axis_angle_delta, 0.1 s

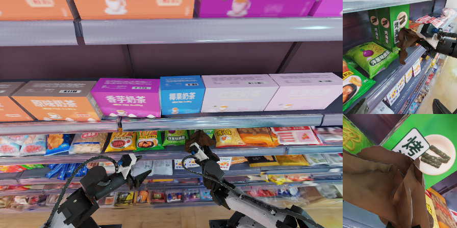R 326 -211 99, 99 -10 -8, -1 -70 72, 14. L 211 80 159, 56 -80 -19, -82 -58 1, 75. Camera -42 -26 731, 69 -3 -73, -4 -100 0

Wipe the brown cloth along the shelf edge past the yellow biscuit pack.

right position: 0.1 -0.2 -0.4; gripper: 0.9
left position: 0.0 0.0 0.0; gripper: 7.5
